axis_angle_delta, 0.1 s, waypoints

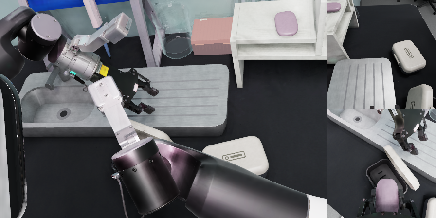R 353 68 131, 54 38 -75, 57 -82 0, 43. L 503 82 112, 1 -67 -74, -100 -2 0, 41. Camera -5 -189 760, 57 28 -77, 18 -96 -22

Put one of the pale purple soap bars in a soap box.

right position: 2.3 1.5 -5.1; rotation: 0.19 -0.92 -0.33 0.6; gripper: 0.0
left position: 0.0 0.1 0.0; rotation: -0.90 -0.32 0.31 0.3; gripper: 4.0
